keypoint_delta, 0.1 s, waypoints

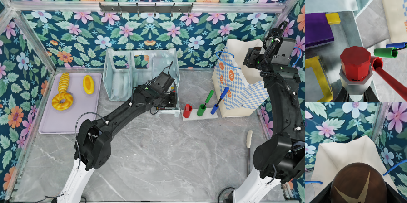R 440 539 558, 24 49 84, 96 -1 -27, 76. L 103 734 449, 51 80 33, 86 -44 -26, 21. Camera 853, 1 85 53, 100 -1 0

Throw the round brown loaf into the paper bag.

R502490508505484504483487515 L500499500490505502509495497
